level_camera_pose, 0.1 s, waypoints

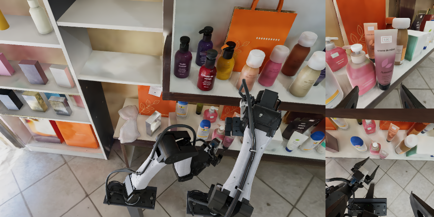R 295 643 448, 8 87 49, 99 -3 -10, 92. L 279 880 520, 73 9 68, 69 1 -73, 59. Camera 955, 1 76 65, 100 -1 0
R574661362508587549599497490092 L570720380573509568569501427059

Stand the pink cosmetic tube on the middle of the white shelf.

L570719381569507572572500431058
